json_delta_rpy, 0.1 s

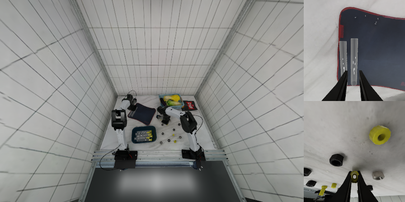R 304 -94 20, -9 -17 -98, 88 -48 0, 13. L 466 291 62, 26 -8 -96, -31 -95 -1, 24. Camera -126 69 923, 64 0 -76, -1 -100 0

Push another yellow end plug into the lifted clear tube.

{"right": {"grip": 0.00}}
